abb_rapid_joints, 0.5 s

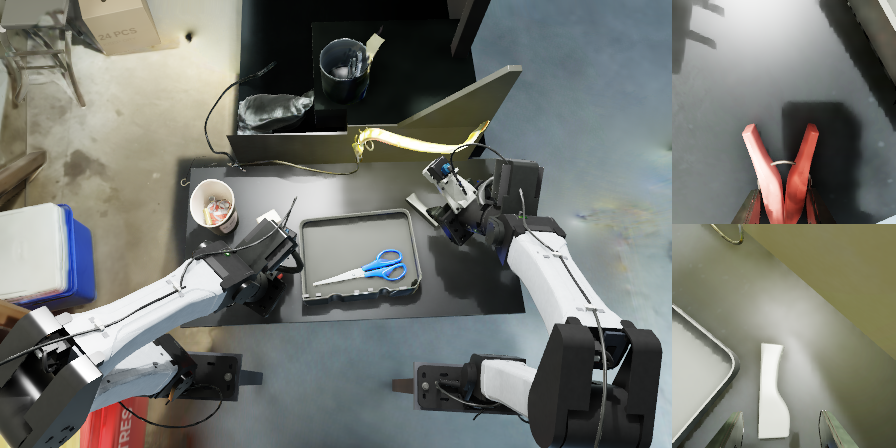R joints -1 81 39 -17 -25 -42, 320 -194 69, 47 42 -78, 72 -69 8, 47. L joints -41 75 34 -42 -2 -11, 155 129 17, 10 -5 -99, -50 -86 -1, 29. Camera 0 -5 876, 32 0 -95, 5 -100 1
T_ROB_R: MoveAbsJ [-0.8,80.8,39.4,-17.5,-25.1,-42.2], vmax, fine, tool0;
T_ROB_R: g_MoveTo 47.4;
T_ROB_L: MoveAbsJ [-41.4,75.2,33.7,-42.2,-1.6,-11.1], vmax, fine, tool0;
T_ROB_L: g_MoveTo 29.0;

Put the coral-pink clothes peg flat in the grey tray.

T_ROB_R: g_MoveTo 48.0;
T_ROB_L: MoveAbsJ [-41.3,69.4,33.7,-43.8,-1.7,-11.2], vmax, fine, tool0;
T_ROB_L: g_MoveTo 25.6;
